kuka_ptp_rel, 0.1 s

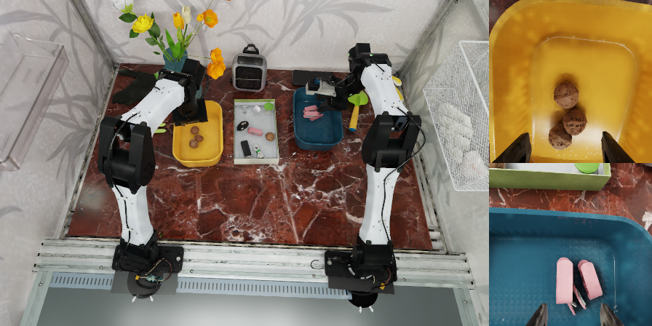R joints 4 140 133 -72 -30 -89, 511 -214 94, 14 49 -86, 99 0 16, 42. L joints -15 116 96 -58 -6 -27, 426 212 92, 23 5 -97, 22 -98 0, 55. Camera -130 27 891, 45 1 -89, 3 -100 1

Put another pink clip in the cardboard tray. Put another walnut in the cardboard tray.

R: GRIP(43.1)
L: PTP_REL {A1 0.06, A2 0.34, A3 0.06, A4 0.38, A5 -0.05, A6 0.05}
L: GRIP(55.7)
